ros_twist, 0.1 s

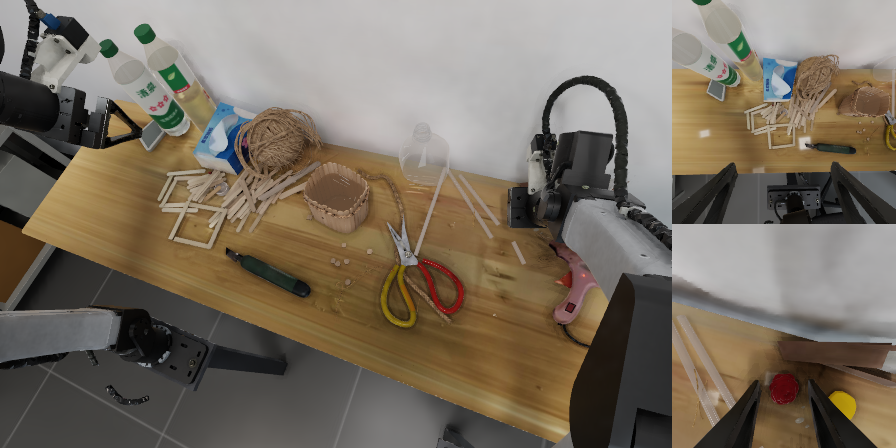R 453 -256 20, 46 13 -88, 27 -96 0, 50. L 276 352 292, 44 -2 -90, 0 -100 1, 93. Camera 91 -140 651, 33 29 -90, 35 -92 -17

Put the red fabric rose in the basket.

right_twist: {linear: {x: 0.004, y: -0.001, z: -0.002}, angular: {x: 0.04, y: -0.01, z: 0.01}}
right_gripper: {position: 0.044}
left_twist: {linear: {x: 0.000, y: 0.000, z: 0.000}, angular: {x: 0.00, y: 0.00, z: 0.00}}
left_gripper: {position: 0.093}
